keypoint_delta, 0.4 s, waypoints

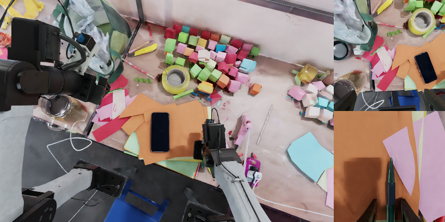R 151 740 56, 1 98 20, 100 1 -8, 35. L -205 464 213, 17 91 38, 93 -2 -37, 92. Camera 768, 0 96 27, 100 0 0

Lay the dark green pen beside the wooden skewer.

R501502499536500495465499501 L500500500
